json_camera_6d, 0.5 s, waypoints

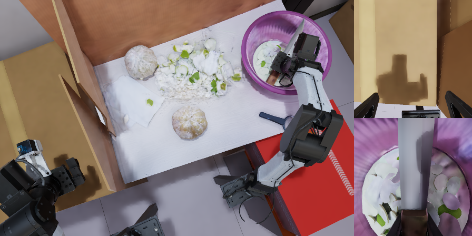R 390 -201 1000, 8 -26 96, 90 44 4, 30. L -307 136 691, -17 -22 96, 92 -39 7, 95. Camera 999, 0 -20 -98
{"right": {"position": [0.390, -0.201, 1.000], "rotation": [0.432, -0.862, -0.265, 0.899, 0.436, 0.044], "gripper": 0.030}, "left": {"position": [-0.307, 0.136, 0.691], "rotation": [-0.358, -0.894, -0.270, 0.918, -0.389, 0.073], "gripper": 0.095}}

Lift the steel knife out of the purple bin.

{"right": {"position": [0.380, -0.214, 0.935], "rotation": [0.436, -0.862, -0.258, 0.900, 0.427, 0.093], "gripper": 0.000}, "left": {"position": [-0.291, 0.123, 0.657], "rotation": [-0.440, -0.819, -0.369, 0.890, -0.452, -0.058], "gripper": 0.058}}
